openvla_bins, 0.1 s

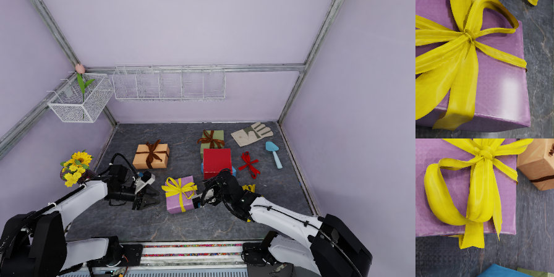R -20 216 711, -67 2 74, -20 -97 -15, 43. L -219 256 688, 87 29 40, 27 40 -88, 45. Camera 791, -1 -64 -77

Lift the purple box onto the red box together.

128 131 132 128 128 128 123 128 131 131 128 128 128 132
